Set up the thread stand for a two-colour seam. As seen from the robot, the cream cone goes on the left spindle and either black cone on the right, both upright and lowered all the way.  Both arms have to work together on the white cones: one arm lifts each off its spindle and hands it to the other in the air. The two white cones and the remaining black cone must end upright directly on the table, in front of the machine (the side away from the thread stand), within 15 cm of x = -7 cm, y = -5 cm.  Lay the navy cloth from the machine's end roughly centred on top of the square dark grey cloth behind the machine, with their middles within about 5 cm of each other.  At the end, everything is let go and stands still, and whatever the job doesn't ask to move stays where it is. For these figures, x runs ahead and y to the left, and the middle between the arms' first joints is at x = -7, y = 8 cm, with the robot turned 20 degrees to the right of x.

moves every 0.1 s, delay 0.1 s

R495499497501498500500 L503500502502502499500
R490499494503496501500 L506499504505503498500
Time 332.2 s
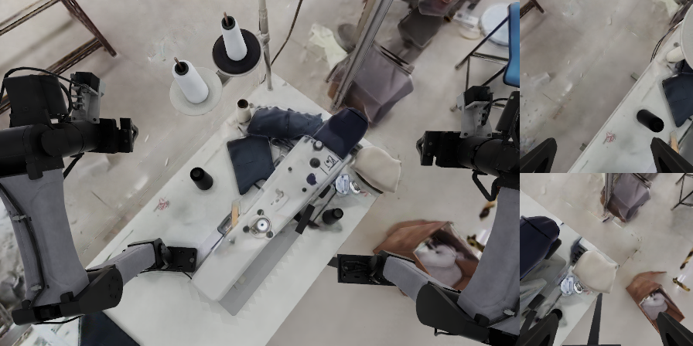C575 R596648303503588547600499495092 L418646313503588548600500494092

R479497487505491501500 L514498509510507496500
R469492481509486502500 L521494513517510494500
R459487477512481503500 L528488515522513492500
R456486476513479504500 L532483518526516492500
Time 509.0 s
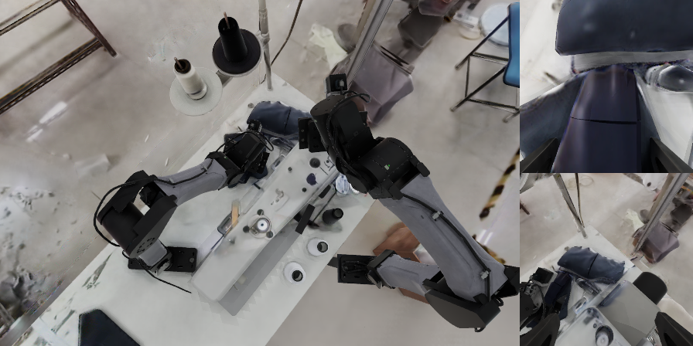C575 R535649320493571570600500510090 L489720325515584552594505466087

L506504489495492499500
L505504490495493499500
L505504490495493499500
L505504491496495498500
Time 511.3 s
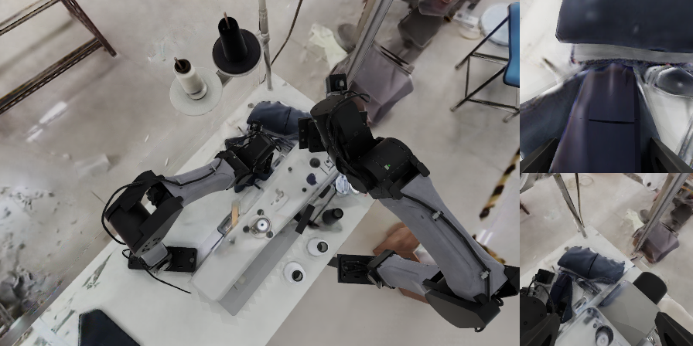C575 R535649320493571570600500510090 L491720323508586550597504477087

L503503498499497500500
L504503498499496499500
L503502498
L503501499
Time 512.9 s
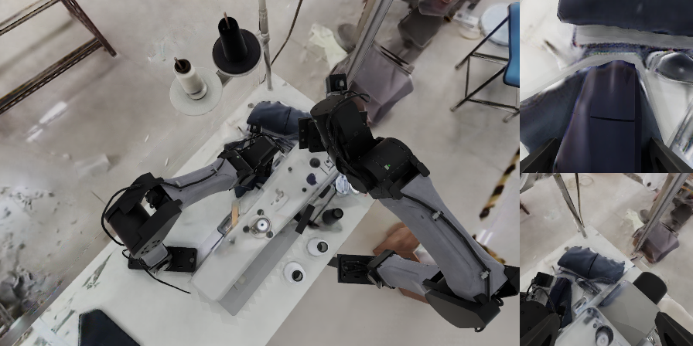C575 R535649320493571570600500510090 L490718319504589544598505480087

L514449523517507490494
L514455525519507490494
L514462527520507490490
L514464530521507489493
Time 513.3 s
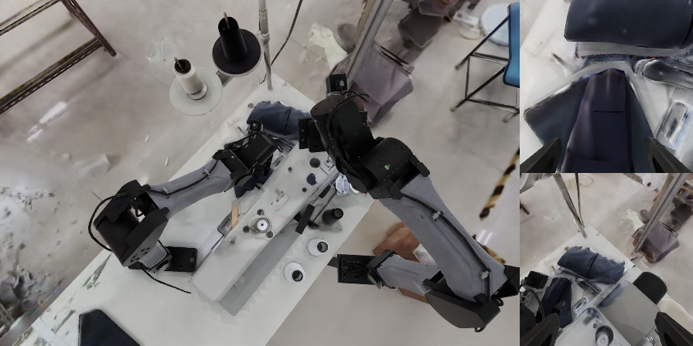C575 R535649320493571570600500510090 L491712319509587548597504475081

L515462533522506489490
L517458535523506488493
L517456536524506487490
L515456537524505487494
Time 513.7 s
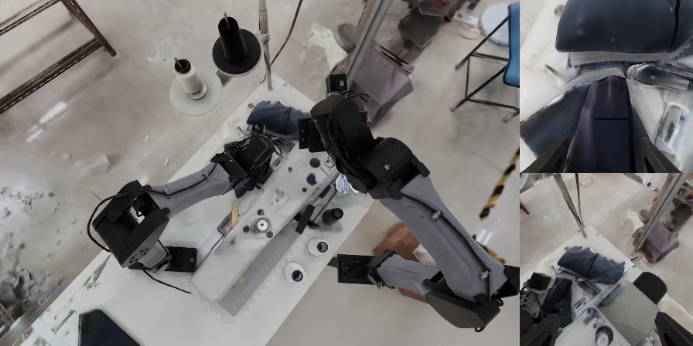C575 R535649320493571570600500510090 L493713321514584552595504469068

L513456539523505487491
L514455540523505487494
L514455540523505487491
L514458538523505487493
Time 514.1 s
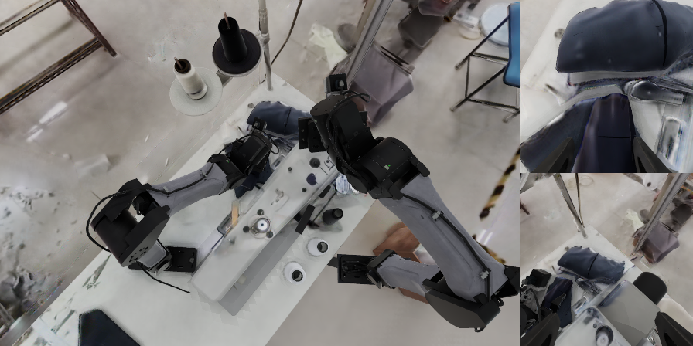C575 R535649320493571570600500510090 L494711326521578559593503464056

L513460538522505488491
L513462539522505488494
L512464541522505489491
L511468541521506489493
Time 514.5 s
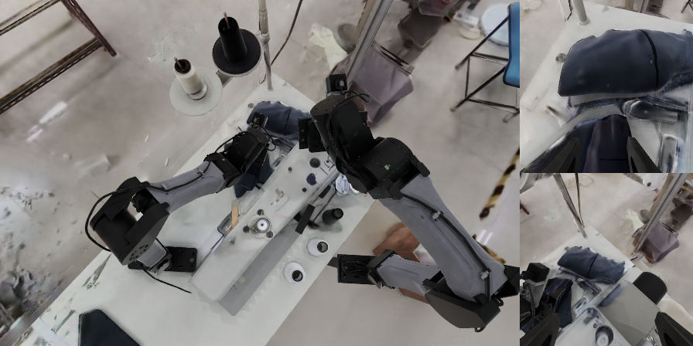C575 R535649320493571570600500510090 L496709331526572564592501461045

L510469541520506490490
L511467542521506490493
L511466543521505489491
L512464546522505489494
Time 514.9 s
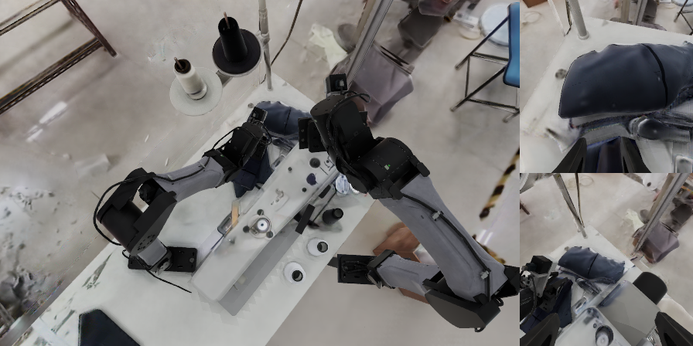C575 R535649320493571570600500510090 L496711338531568567590501457033

L512463549522505489490
L513460550522505489493
L514455548522505489500
L514456541520504489500
